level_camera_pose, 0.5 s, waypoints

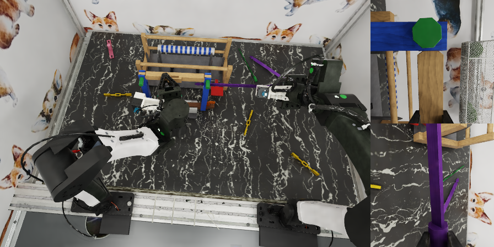R 302 617 399, -24 71 66, 3 -68 74, 16. L -60 589 413, -23 3 97, 0 -100 3, 20. Camera 801, 1 92 40, 100 -1 0
R575654350476571566503432574016 L485647353477503597500400503020

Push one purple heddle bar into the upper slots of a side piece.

R572655350477572566504433574000 L485647353477503597500400503000
